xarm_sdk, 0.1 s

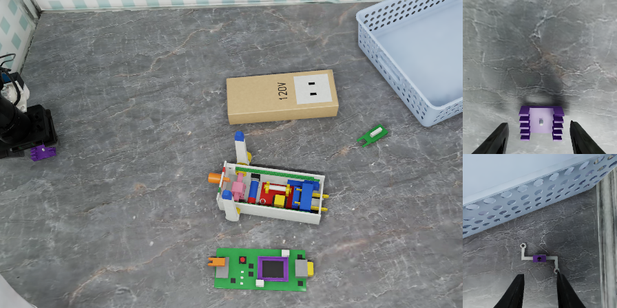R 426 -452 49, 59 6 -80, 9 -100 0, 34. L 376 455 27, 15 6 -99, 33 -94 -1, 64. Camera -1 5 713, 47 11 -88, 6 -99 -9
right.set_servo_cartesian([425.5, -451.8, 48.6, -179.8, -36.5, 5.3])
right.set_gripper_position(314)
left.set_servo_cartesian([375.8, 455.3, 27.1, -179.4, -9.0, 19.2])
left.set_gripper_position(585)

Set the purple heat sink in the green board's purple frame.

right.set_servo_cartesian([425.3, -451.9, 48.4, -179.9, -36.5, 5.2])
right.set_gripper_position(316)
left.set_servo_cartesian([376.6, 452.6, 19.8, -179.9, -7.3, 19.3])
left.set_gripper_position(593)
